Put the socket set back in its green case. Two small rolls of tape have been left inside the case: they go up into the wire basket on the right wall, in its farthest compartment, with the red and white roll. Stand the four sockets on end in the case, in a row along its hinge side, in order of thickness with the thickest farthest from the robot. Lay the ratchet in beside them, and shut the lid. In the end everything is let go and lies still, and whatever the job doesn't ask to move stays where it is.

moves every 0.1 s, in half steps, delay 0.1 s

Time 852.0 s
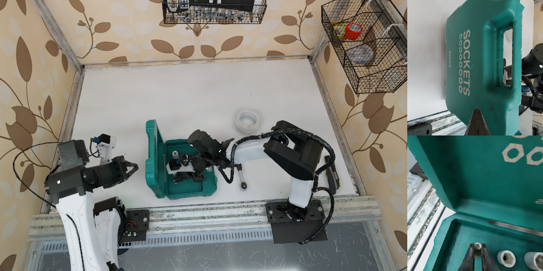C561 R474717324424557468462502593008 L448680323555568549575434508000

R498492500
R500494502
R500494502
R500494502
R500494502
R500496502
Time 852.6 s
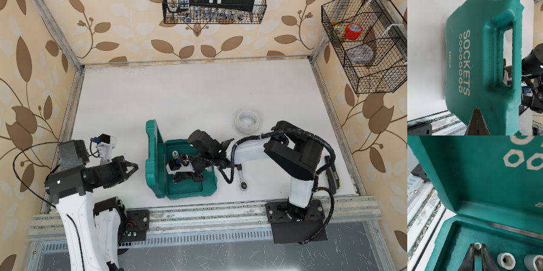C561 R473716324424556468462502592008 L448680323555568549575434508000

hold
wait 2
R496512498
R492524493
R492534495
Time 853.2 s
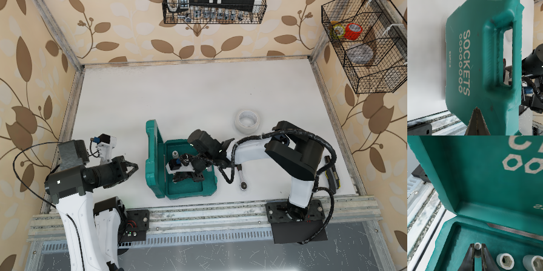C561 R473715324424556468461501592008 L448680323555568549575434508000

R494544498
R498548502498504496500
R500546502498504496500
R500542504498504496500
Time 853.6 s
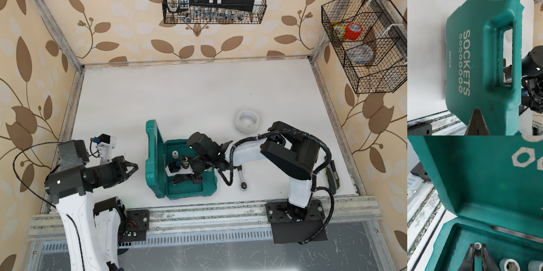C561 R473719323423555467461500592008 L448680323555568549575434508000

R498536504498504496500
R500536504498504496500
R502536502498504496500
R502538502496504494500
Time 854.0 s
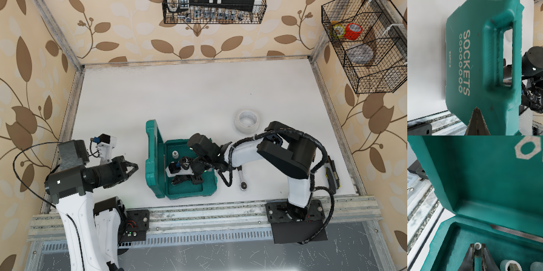C561 R472720323423554467461499592008 L448680323555568549575434508000

R502540502496504494500
R502538502496504494500
R502536502496504494500
R502532502496504494500
